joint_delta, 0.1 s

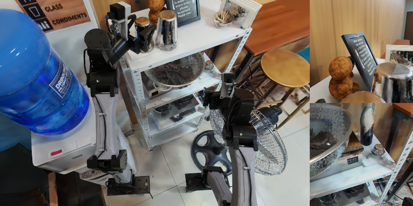R joints -8 53 69 -37 -8 -4, 308 -210 -135, 94 2 -35, 2 -100 1, 92. L joints -2 95 127 -18 40 -9, 421 69 100, 73 -67 16, -68 -74 0, 82. Camera -83 47 458, 50 0 -87, -5 -100 -2

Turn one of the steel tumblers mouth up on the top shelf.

L499504508481495510499
